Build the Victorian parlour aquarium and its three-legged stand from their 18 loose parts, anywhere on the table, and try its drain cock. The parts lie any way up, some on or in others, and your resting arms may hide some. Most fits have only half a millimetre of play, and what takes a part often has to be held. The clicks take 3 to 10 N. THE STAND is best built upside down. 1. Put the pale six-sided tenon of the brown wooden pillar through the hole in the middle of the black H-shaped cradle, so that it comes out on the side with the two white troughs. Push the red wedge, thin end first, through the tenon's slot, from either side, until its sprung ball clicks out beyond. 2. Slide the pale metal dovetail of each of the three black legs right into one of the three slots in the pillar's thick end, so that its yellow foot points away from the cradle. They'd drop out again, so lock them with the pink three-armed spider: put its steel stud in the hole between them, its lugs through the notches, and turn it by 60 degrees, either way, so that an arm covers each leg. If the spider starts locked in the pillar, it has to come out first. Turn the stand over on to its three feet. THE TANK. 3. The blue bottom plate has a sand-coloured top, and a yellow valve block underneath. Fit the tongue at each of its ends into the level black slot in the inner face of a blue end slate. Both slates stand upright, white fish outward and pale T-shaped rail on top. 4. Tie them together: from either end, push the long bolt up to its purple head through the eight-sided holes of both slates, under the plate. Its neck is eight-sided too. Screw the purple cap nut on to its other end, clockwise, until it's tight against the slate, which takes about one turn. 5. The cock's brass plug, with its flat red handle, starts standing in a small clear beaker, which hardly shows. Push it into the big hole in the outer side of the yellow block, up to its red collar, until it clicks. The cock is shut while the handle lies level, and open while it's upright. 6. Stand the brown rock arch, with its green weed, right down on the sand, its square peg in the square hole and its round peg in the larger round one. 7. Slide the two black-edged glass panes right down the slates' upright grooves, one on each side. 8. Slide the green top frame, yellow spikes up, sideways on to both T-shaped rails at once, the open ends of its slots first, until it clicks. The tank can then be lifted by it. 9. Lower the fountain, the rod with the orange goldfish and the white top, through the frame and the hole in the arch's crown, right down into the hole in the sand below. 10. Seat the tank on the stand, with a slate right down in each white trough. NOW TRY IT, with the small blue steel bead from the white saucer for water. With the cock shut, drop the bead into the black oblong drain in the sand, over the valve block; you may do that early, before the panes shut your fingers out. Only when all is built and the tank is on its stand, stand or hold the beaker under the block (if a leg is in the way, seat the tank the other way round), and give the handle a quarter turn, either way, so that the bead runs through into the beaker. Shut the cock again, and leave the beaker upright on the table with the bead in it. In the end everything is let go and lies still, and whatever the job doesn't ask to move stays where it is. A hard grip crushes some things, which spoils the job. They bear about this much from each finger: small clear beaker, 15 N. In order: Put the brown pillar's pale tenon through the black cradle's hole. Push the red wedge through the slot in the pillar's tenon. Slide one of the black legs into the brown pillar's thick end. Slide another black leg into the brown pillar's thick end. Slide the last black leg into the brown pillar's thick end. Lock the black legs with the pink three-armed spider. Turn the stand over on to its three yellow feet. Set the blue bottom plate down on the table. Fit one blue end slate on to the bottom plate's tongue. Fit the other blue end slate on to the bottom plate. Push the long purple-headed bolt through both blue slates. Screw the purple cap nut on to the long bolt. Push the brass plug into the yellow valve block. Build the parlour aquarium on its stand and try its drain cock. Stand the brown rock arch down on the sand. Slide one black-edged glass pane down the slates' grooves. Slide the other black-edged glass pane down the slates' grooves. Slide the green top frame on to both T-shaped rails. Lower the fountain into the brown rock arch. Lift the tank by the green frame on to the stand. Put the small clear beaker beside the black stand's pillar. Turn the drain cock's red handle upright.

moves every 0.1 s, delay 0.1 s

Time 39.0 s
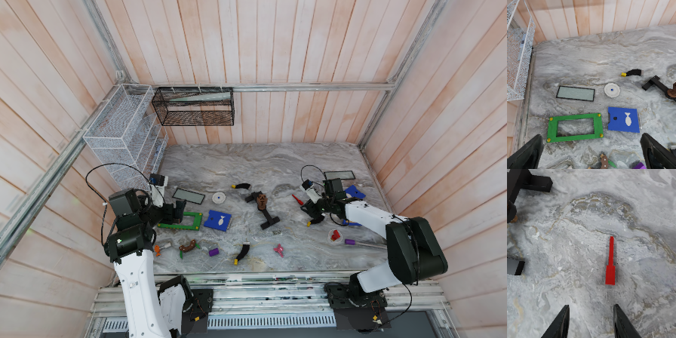C551 R557705368458580544577505564040 L433650344513557581599501484093

R508496509502507494500
R502496510503504496500
R499498510503502498500
R497500511503501498500
